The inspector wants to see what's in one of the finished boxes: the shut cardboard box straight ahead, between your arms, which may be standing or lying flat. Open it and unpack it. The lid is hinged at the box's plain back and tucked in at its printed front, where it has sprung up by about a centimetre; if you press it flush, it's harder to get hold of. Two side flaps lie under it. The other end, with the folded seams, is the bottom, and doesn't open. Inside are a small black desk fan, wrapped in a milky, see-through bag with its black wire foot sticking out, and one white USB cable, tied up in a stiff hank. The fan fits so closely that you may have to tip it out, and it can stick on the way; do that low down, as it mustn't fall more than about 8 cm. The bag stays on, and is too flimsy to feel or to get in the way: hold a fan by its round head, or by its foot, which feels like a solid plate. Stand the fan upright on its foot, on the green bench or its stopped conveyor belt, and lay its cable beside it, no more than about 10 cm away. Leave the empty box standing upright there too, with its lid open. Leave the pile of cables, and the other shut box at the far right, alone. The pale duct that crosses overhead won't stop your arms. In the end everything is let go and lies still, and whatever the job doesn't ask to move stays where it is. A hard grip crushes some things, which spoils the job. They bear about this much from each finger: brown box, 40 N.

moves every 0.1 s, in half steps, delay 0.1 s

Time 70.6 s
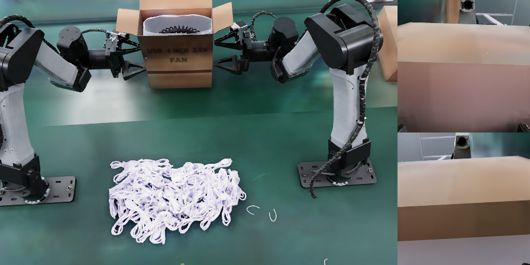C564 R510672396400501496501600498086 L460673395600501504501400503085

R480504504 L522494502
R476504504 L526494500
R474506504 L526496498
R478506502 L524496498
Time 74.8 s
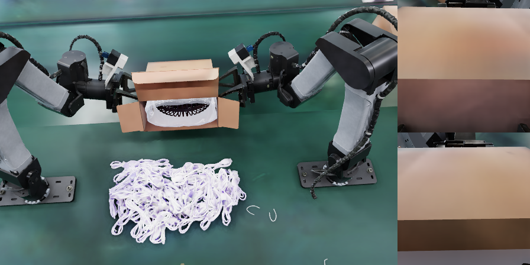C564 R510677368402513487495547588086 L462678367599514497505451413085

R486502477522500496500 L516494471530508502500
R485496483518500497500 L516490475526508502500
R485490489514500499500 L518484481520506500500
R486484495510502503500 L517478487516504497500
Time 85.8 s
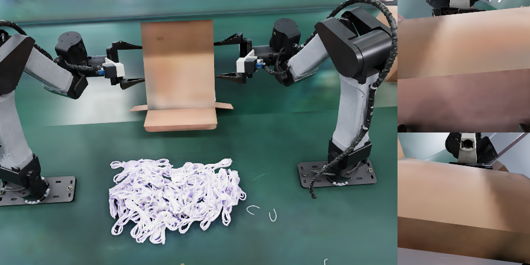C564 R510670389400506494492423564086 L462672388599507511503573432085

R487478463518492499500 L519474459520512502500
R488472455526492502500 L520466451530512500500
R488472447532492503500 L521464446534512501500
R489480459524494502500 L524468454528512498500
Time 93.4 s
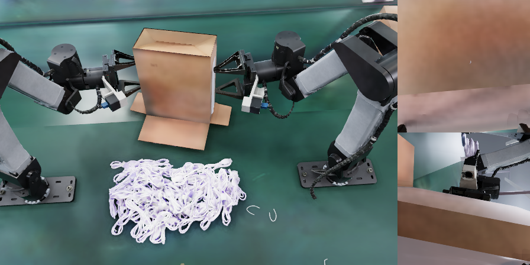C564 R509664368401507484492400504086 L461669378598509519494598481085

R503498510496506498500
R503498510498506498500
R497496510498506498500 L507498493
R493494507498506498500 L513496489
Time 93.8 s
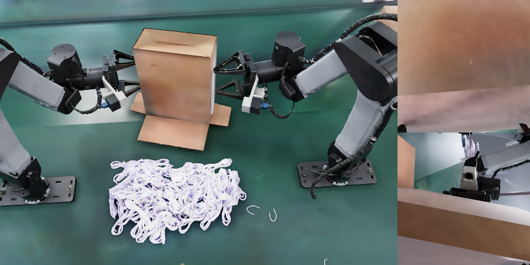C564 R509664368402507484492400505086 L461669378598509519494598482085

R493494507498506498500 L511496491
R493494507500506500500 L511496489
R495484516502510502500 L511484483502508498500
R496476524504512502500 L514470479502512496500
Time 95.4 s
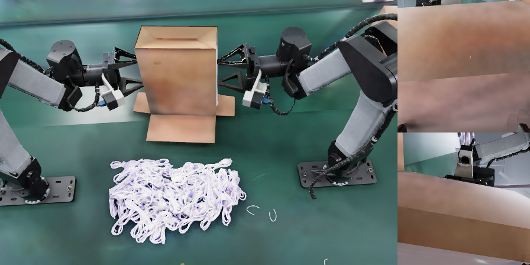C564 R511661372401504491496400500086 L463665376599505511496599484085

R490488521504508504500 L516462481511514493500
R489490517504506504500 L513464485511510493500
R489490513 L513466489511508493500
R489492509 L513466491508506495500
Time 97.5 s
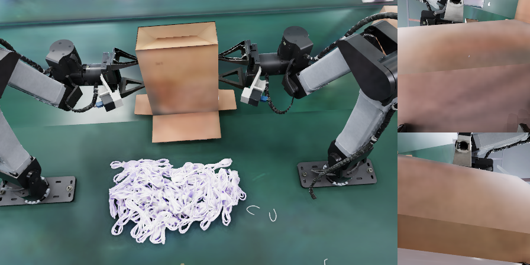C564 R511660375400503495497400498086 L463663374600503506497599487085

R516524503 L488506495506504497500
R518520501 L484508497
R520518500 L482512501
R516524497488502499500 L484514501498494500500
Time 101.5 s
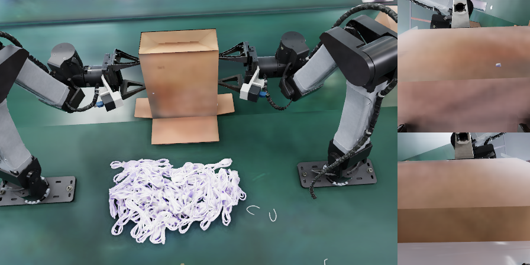C564 R511667378400503497497403523086 L464665374600501505500598481085

R490450499 L510452497
R490448501 L510456497
R490456501 L510466497
R490468499 L510482497494502501500
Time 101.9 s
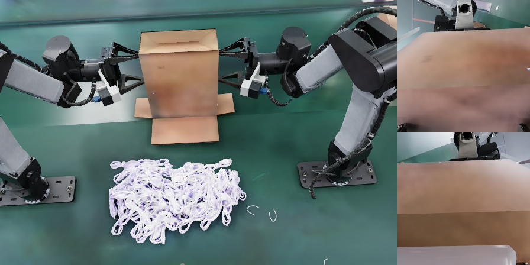C564 R511662379400503497497403523086 L464658374600501505500598482085

R490474499 L510488497494502501500
R490474499 L510492499
R490474499 L510494499
R504484502 L498508502
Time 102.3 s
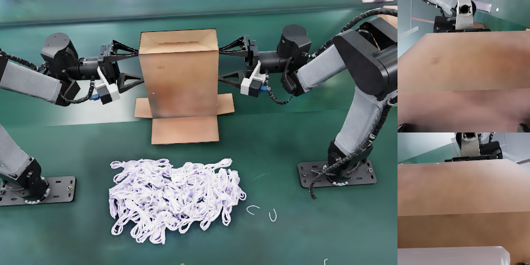C564 R511662379400503497496403525086 L464657374600502505499598480085

R514494505506500504500 L488520503498500498500
R520500506506500504500 L480528502
R518502501 L482532501
R508512495 L490532499
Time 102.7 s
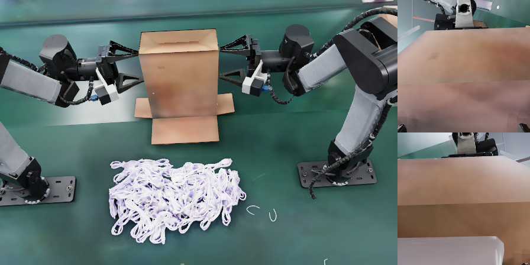C564 R513661380400502499497403523086 L462658375600501506500598481085

R501512490 L500528496
R499514490 L504532496
R497512490 L504534496
R497510492 L504532494
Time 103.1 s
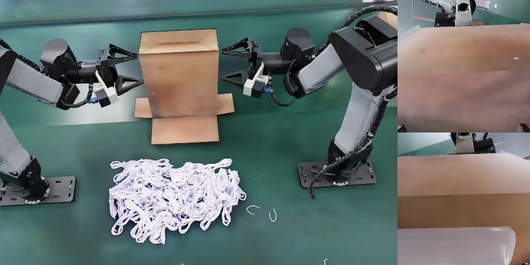C564 R514664380400502499498403522086 L461661375600501506501598482085

R497510492 L504530494
R497512492 L504528494
R495506490 L504524494
R495502490 L506520495494502500500
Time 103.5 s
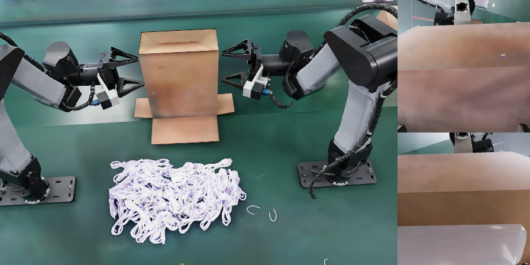C564 R514666380400502499498403522086 L461664375600500506501598482085

R495500490 L506516495494502500500
R497500492 L504516494494502501500
R497500492 L504516494492502501500
R497502494 L505516492492502501500
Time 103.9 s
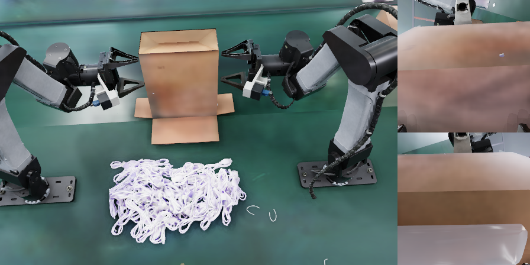C564 R514666380400502499498402521086 L461664375600500506501598483085

R497502494 L504516494492502501500
R499502494 L502512496
R499500494 L504504498
R498498496
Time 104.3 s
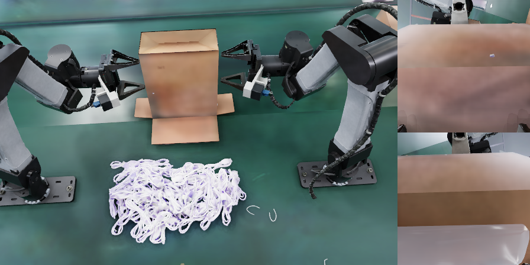C564 R514666380400502498498403522086 L461666375600501506500598479085

hold
hold
hold
hold
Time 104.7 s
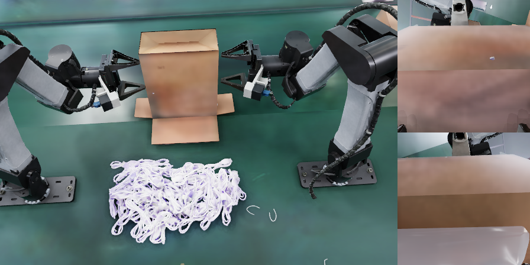C564 R514666380400502497498403523086 L461666374600501505500598479085

R492498495 L506498499
R489498493 L512498495
R489498493 L515498493
R488498497 L514498497
R488498503500504498500 L512498501502500502500
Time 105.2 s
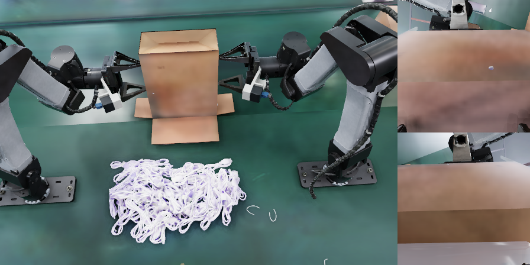C564 R512666377400502495497403523086 L463666373600501504500598479085

R488498503500502498500 L512498501
R488498503 L514498497502502502500
R488498503 L514498497
R490498503 L512498497
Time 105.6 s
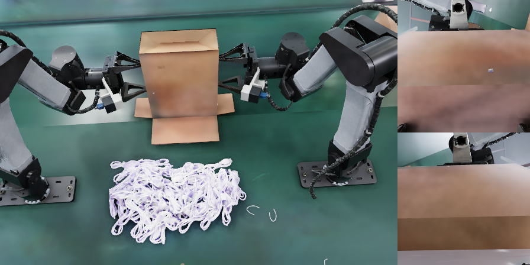C564 R511666377400502495497403523086 L464666373600501504500598479085

R490498501 L512498497
R490498501 L512498497
R490498501 L512498495
R490498501 L512498497
R490498501 L512496495
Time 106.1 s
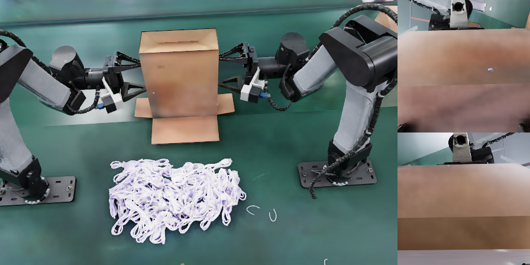C564 R511666377400502495497403522086 L464666373600501505500598480085

R490498501 L512496495
R490498501 L512498495
R490498501 L512498495
R490498501 L512498495
R490498501 L512498495
R490498501 L512498495
R490490501 L512486495
R490482501 L512476495
R490474501 L512466495
R488464499 L512454495
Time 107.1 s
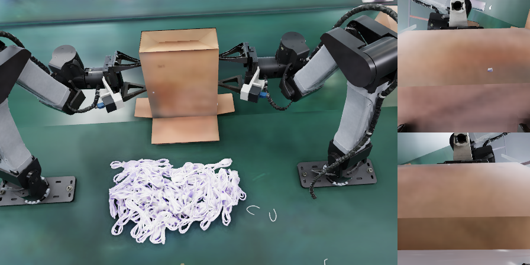C564 R511666378400503496497403524086 L464666373600502505499598478085

R488458497 L512444495506504499500
R488452497508496503500 L514438495510506497500
R486452497510494505500 L514438497512506495500
R486452497512494505500 L514444495512506495500
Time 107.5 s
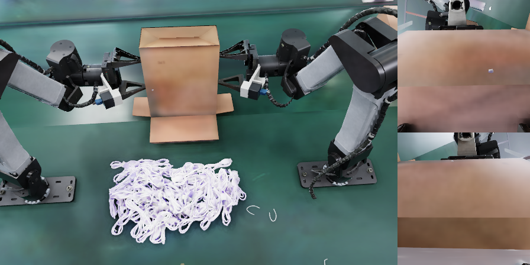C564 R512664378400505498495404528086 L464663373600504506498597474085

R486456497512494505500 L512450495512506495500
R486458495512494505500 L513452493512506495500
R484460495513494507500 L513456493512506495500
R484462495513494507500 L515458493514506495500
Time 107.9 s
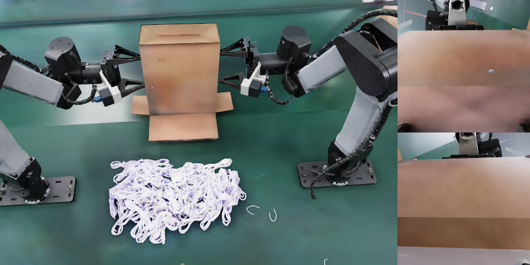C564 R512663378400505498494404529086 L464661374600504506497596473085

R484462495513494507500 L515458493514506495500
R484462495513494507500 L515458493515506493500
R484462495513494507500 L515458493517508493500
R484460495515494507500 L515458493517508493500
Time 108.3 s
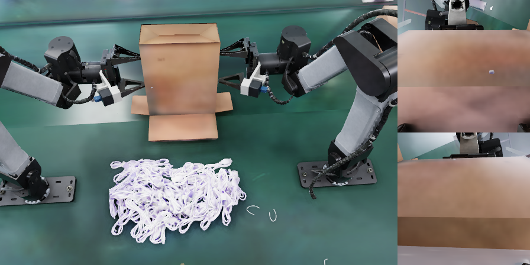C564 R512663378400506498494405529086 L464661374600505506497596472085

R484460495515494507500 L515458493517508493500
R484462495515494507500 L515458493517508493500
R484460495515494507500 L515458493517508493500
R484460495515494507500 L515458493517508493500
R484460495515494507500 L515458493517508493500
R484460495515494507500 L515458493517508493500
R484460495515494507500 L515458493517508493500
R500500500500500500500 L500500500500500500500
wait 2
R498496498 L502496498
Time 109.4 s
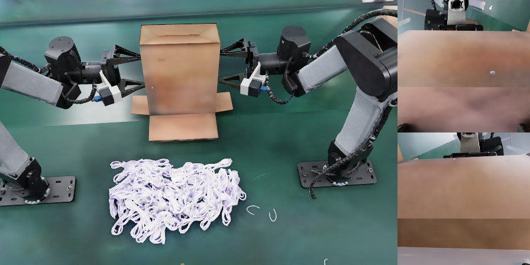C564 R512664379400506498494405530086 L464661374600505506497596471085

R498494498 L500496498
R498494498 L502496498
R498494498 L502496498
R506498499 L494500500
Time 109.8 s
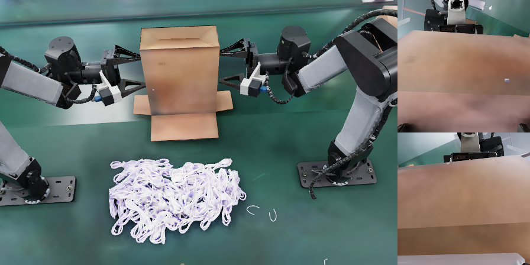C564 R512664379400506499493405531086 L464661374600505506497596471085

R512502499 L486504499
R510506501508498505500 L488510503506502497500
R508510503509496507500 L488516505508502495500
R508518505510496505500 L489520507508502495500
R507518507508496505500 L489520509508500497500
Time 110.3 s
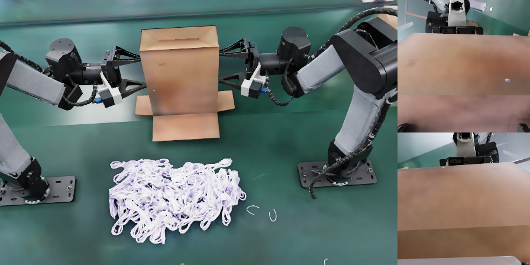C564 R512664378400504497496403526086 L464663374600503505498597475085

R507512507510498505500 L489516511508498497500
R507510509509498507500 L489514511508498495500
R505504510508500505500 L491512511504498496500
R503502510 L491504509
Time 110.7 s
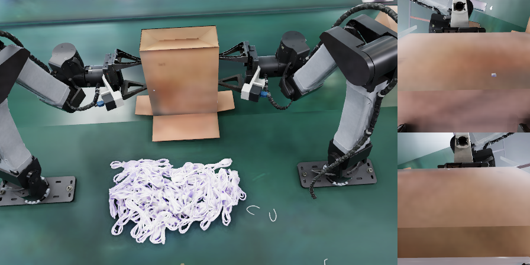C564 R512666378400501494498402521086 L464666374600501505500598479085

R505496512 L491496509
R505498512 L491496509
R505502510 L491498509
R505502510 L491500509
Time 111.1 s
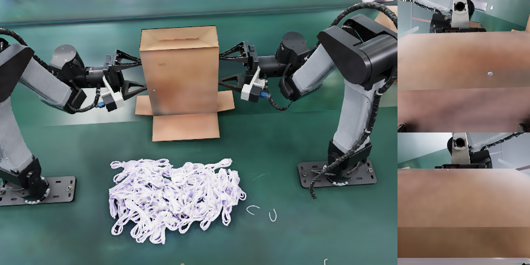C564 R511666378400500494499402519086 L464666374600500505501598481085

R505502510 L491500509
R505504510 L491500509
R503504508 L493500507
R501504506 L496502504
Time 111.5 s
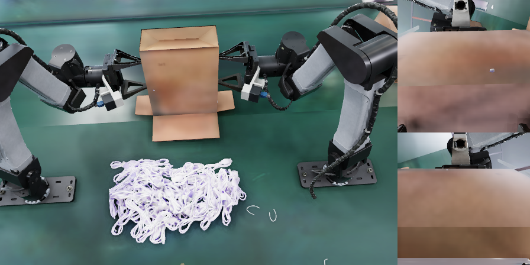C564 R511665378400500494499402519086 L463666375600500505501598480085

R502504504
R502504502
R502502502
R502502502
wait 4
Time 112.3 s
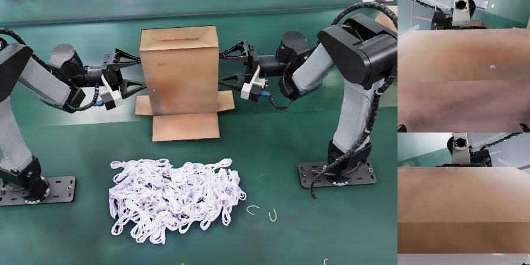C564 R512666379400500494499402519086 L463666375600500505501598480085

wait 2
R498500506 L501500508
R495500512498500500500 L505500514
R493500513 L505500516
R489500509498498500500 L509500511498502502500
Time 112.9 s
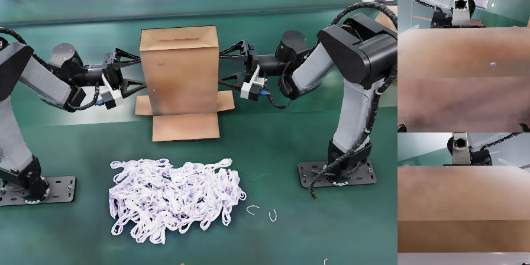C564 R511666380400500494499402520086 L463666377600500506501598480085

R486502501498496498500 L514500501
R488502499 L512500499
R486502495 L517500493498504502500
R483502491500494498500 L521500492500506502500
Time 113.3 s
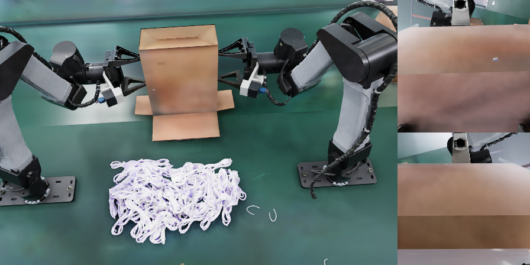C564 R511666381400500494498402521086 L463666378600500506501598480085

R483502491 L519500492500506502500
R483502491 L519500492500506502500
R483502489 L519500490500506502500
R483502487 L519500490500506502500
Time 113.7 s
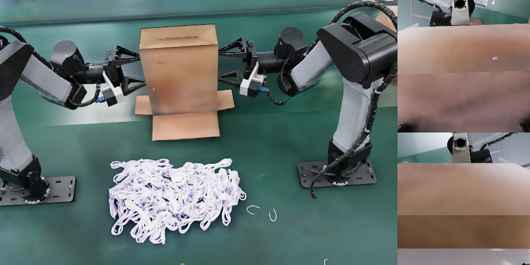C564 R511666381400501494498402521086 L463666378600500506501598479085

R483502487 L519500490500506502500
R483502487 L519500490500506502500
R483502487 L519500490500506502500
R483502487 L519500490500506502500
R483502487 L519500490500506502500
R483502487 L519500490500506502500
R483502487 L519500490500506502500
R483502487 L519500490500506502500
R483502487 L519500490500506502500
R483488487 L519486490500506502500
R483474487 L519472490500506502500
R483462487 L519460488500506502500
R483452487502494500500 L519450486502508500500
R483444487508494503500 L521440488506508499500
R483440487510494505500 L521436488510508497500
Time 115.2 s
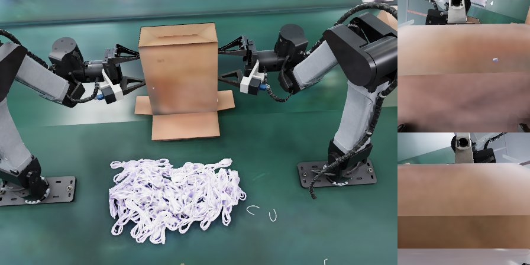C564 R511664381400503494496403526086 L463665378600503506499597474085

R481442486512494505500 L521434488512508497500
R481444486512494505500 L521436486512508497500
R481446488512494505500 L521440486514508495500
R481448486512494505500 L521440486514508495500
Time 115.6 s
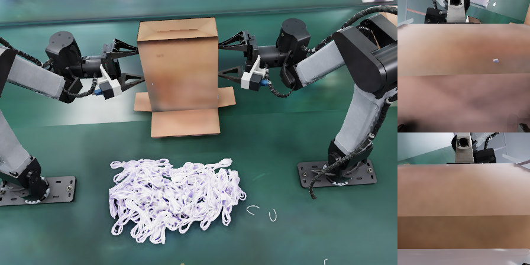C564 R511660381400503495496403526086 L463660378600504506498596473085

R495472492512496505500 L507466491514506495500
R506492495511498507500 L495484492515504493500
R514506497511500507500 L487496493517502493500
R518514497509500507500 L485504493512502495500
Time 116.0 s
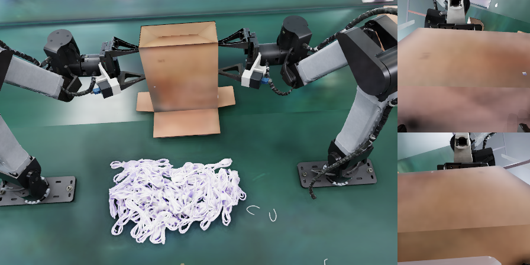C564 R512658382400502495497403525086 L463659378600502506499597475085

R511522493508498505500 L488520495506500497500
R505520492508496503500 L497520494
R501518492506498502500 L503520492
R499516490506498502500 L503516492
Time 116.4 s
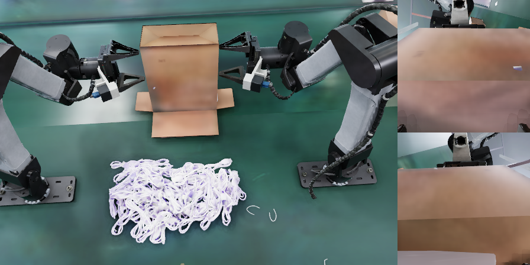C564 R512662382400501495498403524086 L461662378600501506501597477085

R499516490506498502500 L505510492
R499518490506498502500 L505512492
R499516490 L507512493
R497514490 L509512493
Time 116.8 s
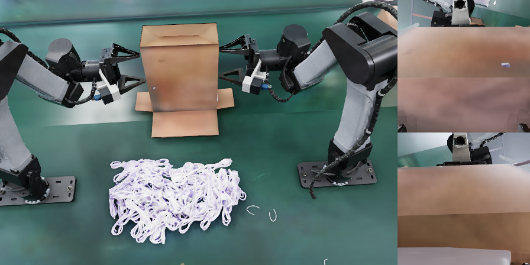C564 R512665382400501495498403523086 L461665379600500506501598479085

R497506490 L509508491
R499502492 L507504493
R499500492 L505500492
R499502492 L505500492
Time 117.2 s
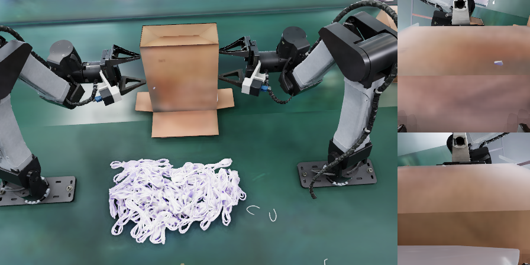C564 R512665382400501495498402522086 L462666379600500506501598479085

R499502492 L505500492
R499502492 L505502492
R499504492 L505502492
R499502492 L504500494
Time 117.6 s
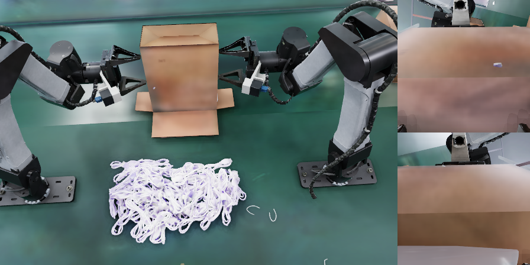C564 R512665382400500495499402521086 L462666378600500506501598479085

R499502494
hold
hold
hold
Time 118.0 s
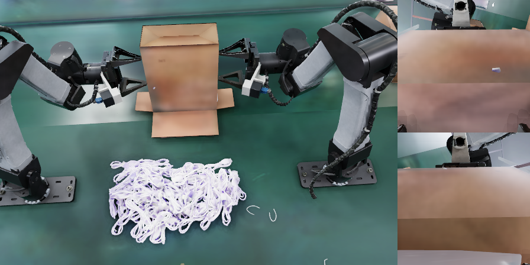C564 R512666381400500495499402521086 L462666377600500505501598479085

R498500504 L505500506
R495500510 L509498511
R495500510 L509498511
R489498507 L513498511500502502500
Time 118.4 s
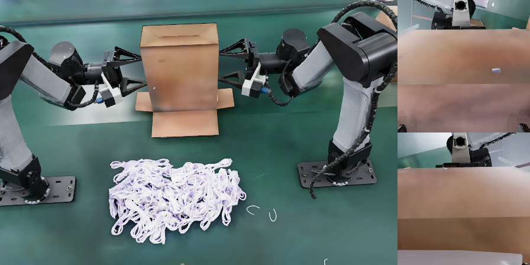C564 R512666381400500495499402521086 L463666378600500505501598479085

R484494505502496498500 L515500507
R484494505 L516500505
R484496505 L514500503502504502500
R482496499500496498500 L518500499502506502500
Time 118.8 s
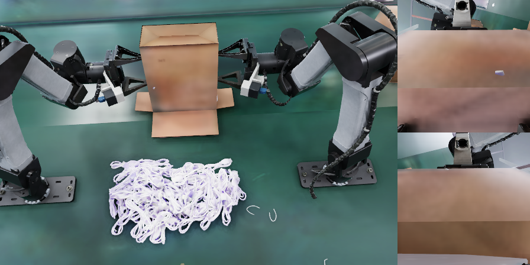C564 R511666381400501494498402520086 L464666378600500505501598478085

R482494499 L518500499502506502500
R482494499 L518500499
R482494499 L518500499
R482494499 L518500497
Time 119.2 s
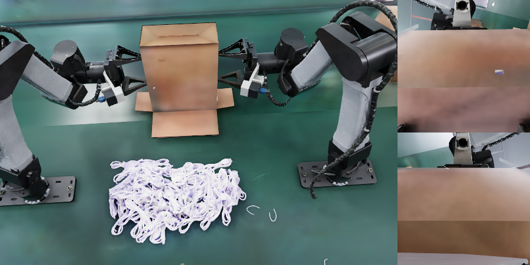C564 R511666381400501494498402520086 L464666378600500505501598479085

R482494499 L518500497
R482494497 L518500497
R482494499496494500500 L518500497
R482494499496494500500 L518500497
R482494499 L518500497
R482494499 L518500497
R482494499 L518500497
R482494499 L518500497
R482494499 L518500497
R482480495 L518486496
R483466493 L519472492
R483456491 L519460490
R483444487 L517450487502506500500
R483438483502494502500 L519444486506506499500
R481436482504494502500 L519442484508506499500
